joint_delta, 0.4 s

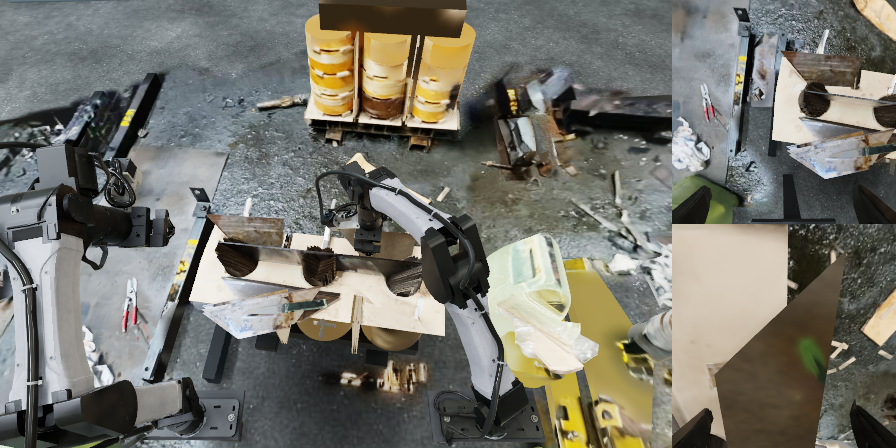R joints 30 137 118 -67 7 -52, 426 -82 39, 12 -5 -99, 98 -13 13, 91. L joints 12 77 99 -85 7 11, 272 350 313, 47 -1 -88, 1 -100 2, 92. Camera -100 -19 889, 56 3 -83, 1 -100 -3

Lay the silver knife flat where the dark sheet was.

R495481647368484480501
